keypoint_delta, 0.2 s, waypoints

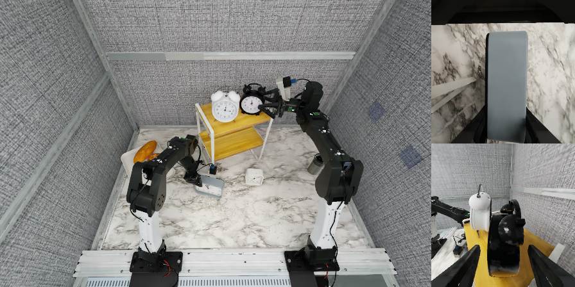R 188 483 629, -98 0 22, 22 1 98, 76. L -68 799 436, 39 90 -18, -24 -9 -97, 45. Camera 880, 0 77 64, 100 0 0

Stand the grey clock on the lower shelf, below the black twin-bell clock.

R502499500500500496502497505 L500500500511504543489496457
